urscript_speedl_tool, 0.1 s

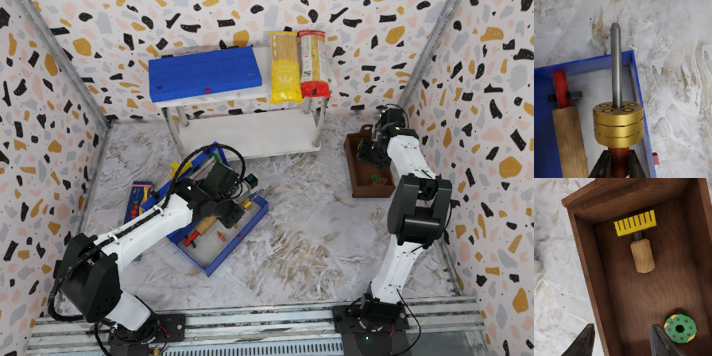R 325 857 609, -9 92 39, 95 19 -24, 47. L -86 824 404, 33 89 31, 67 2 -75, 15. Camera 949, 0 85 53, 100 0 0

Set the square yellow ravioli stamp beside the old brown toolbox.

speedl(in_tool([0.015, 0.021, 0.030, -0.02, 0.29, -0.40]), a=5) # right
rq_move(128) # right
speedl(in_tool([-0.110, -0.028, -0.038, 0.17, -0.22, -0.18]), a=5) # left
rq_move(255) # left
